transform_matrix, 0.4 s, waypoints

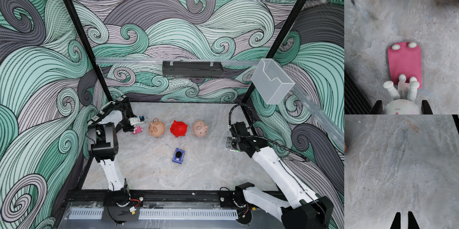R 245 -293 173, 51 -22 -84, -26 -96 9, 7. L 422 336 68, 32 -11 -94, -89 -38 -26, 40. Camera -149 66 868, 66 -1 -75, 0 -100 2
right matrix: 0.823 -0.258 0.506 0.245 -0.169 -0.962 -0.215 -0.293 0.542 0.092 -0.835 0.173; gripper: 0.007
left matrix: 0.326 -0.890 0.318 0.422 -0.920 -0.376 -0.108 0.336 0.216 -0.257 -0.942 0.068; gripper: 0.040

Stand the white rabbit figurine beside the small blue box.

right matrix: 0.823 -0.259 0.506 0.245 -0.170 -0.962 -0.216 -0.293 0.542 0.092 -0.835 0.173; gripper: 0.006
left matrix: 0.327 -0.891 0.316 0.422 -0.920 -0.376 -0.109 0.335 0.216 -0.255 -0.943 0.080; gripper: 0.000
